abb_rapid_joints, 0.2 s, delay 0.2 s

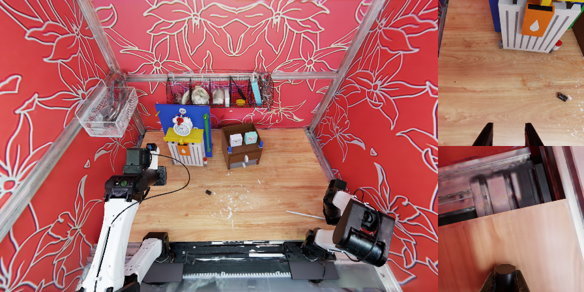R joints -32 73 26 -33 25 69, 125 -465 14, -10 -43 -90, -97 24 -1, 17. L joints -1 51 66 -65 0 -1, 230 301 270, 65 0 -76, 0 -100 1, 29. Camera -153 63 862, 66 0 -75, -1 -100 -1
T_ROB_R: MoveAbsJ [-31.5,72.6,25.7,-33.2,24.5,69.4], vmax, fine, tool0;
T_ROB_R: g_MoveTo 17.3;
T_ROB_L: MoveAbsJ [-0.9,51.0,65.8,-64.9,-0.5,-0.8], vmax, fine, tool0;
T_ROB_L: g_MoveTo 29.0;

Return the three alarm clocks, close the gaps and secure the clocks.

T_ROB_R: MoveAbsJ [-31.4,68.2,29.6,-44.9,23.8,69.3], vmax, fine, tool0;
T_ROB_R: g_MoveTo 0.0;
T_ROB_L: g_MoveTo 29.5;
